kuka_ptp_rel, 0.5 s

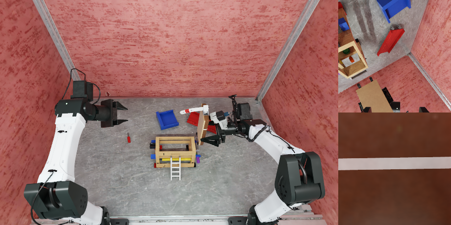R joints 6 94 66 -27 -78 -56, 328 -105 235, 2 98 -18, 100 -1 3, 82. L joints 4 88 95 -65 41 -89, 361 220 309, 44 -62 -65, 84 4 53, 41. Camera -101 51 885, 63 -2 -77, -1 -100 1

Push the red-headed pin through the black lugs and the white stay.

R: PTP_REL {A1 -0.07, A2 0.14, A3 0.08, A4 -0.02, A5 -0.08, A6 -0.12}
R: GRIP(41.1)
L: PTP_REL {A1 -3.50, A2 4.71, A3 -2.83, A4 3.27, A5 -11.82, A6 16.71}
L: GRIP(41.9)
